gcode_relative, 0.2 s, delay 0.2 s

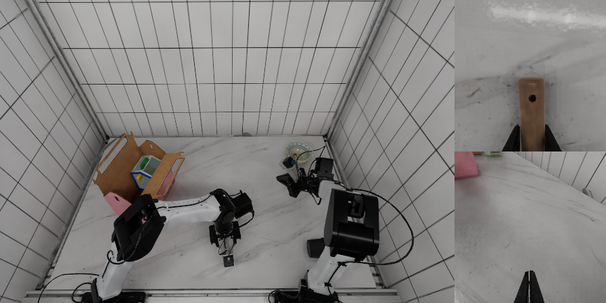R 410 -266 108, 54 68 -50, 79 -61 3, 0. L 180 -54 29, -18 -11 -98, -16 98 -8, 22. Camera -130 -64 898, 66 1 -75, 0 -100 -1

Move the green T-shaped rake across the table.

T2 G91 G1 X0.3 Y-0.3 Z0.0 A0.1 B0.0 C0.1 S0.0
